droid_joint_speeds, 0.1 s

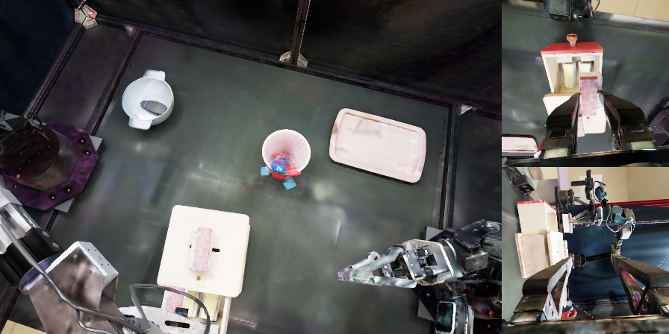R joints -19 -35 77 -62 -61 -50, -73 -185 225, -50 87 -1, 0 1 100, 58. L joints -29 22 -17 2 86 53, -207 60 168, 0 -1 -100, -16 99 -1, 24. Camera -116 -45 723, 32 9 -94, 27 -96 0

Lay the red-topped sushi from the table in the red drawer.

[0.00, 0.00, 0.00, 0.00, 0.00, 0.00, 0.06, 0.01, 0.02, 0.17, 0.00, -0.22, 0.00, 0.79]
